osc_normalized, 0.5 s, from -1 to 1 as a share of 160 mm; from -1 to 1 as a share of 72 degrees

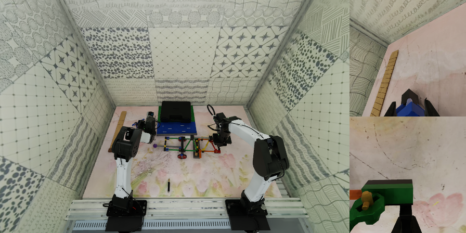R 326 -222 80, 2 -1 -100, -5 -100 0, 10. L 535 308 60, 77 56 -32, 22 -70 -68, 31. Camera -99 53 877, 64 0 -77, -1 -100 -1

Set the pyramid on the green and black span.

[0.000, 0.000, 0.000, 0.000, 0.000, 0.000, 1.00, 0.004, -0.002, 0.001, -0.001, 0.000, -0.002, 1.00]
